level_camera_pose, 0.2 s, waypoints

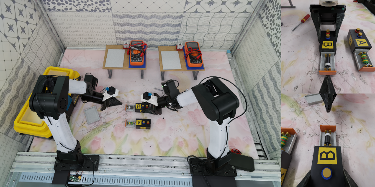R 8 841 436, -85 53 2, 2 -1 100, 44. L -125 807 443, 90 43 -5, -4 -1 -100, 0. Camera 863, -1 85 53, 100 2 0
R502710359415553502502499600044 L469702361590543495496499400000

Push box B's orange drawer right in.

R502710359415553502502499600000 L469703361590543495496499400000
